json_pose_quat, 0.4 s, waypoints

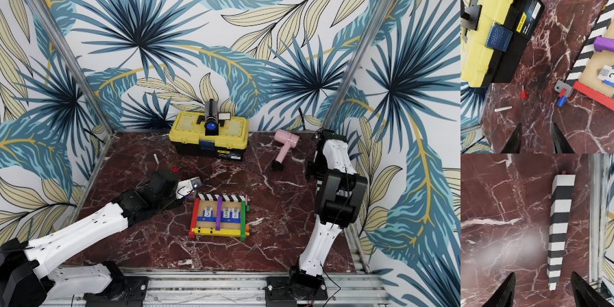R 372 -434 103, -5 -11 -99, -25 -96 12, 55. L 297 106 189, 71 -21 -68, -70 -37 -61, 30. Camera -109 -63 898, 62 -1 -79, 0 -100 2
{"right": {"position": [0.372, -0.434, 0.103], "rotation": [0.058, 0.990, -0.130, -0.019], "gripper": 0.055}, "left": {"position": [0.297, 0.106, 0.189], "rotation": [0.137, -0.737, 0.543, -0.379], "gripper": 0.030}}

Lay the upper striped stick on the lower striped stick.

{"right": {"position": [0.367, -0.470, 0.084], "rotation": [-0.005, 0.987, -0.132, -0.091], "gripper": 0.056}, "left": {"position": [0.297, 0.107, 0.189], "gripper": 0.029}}
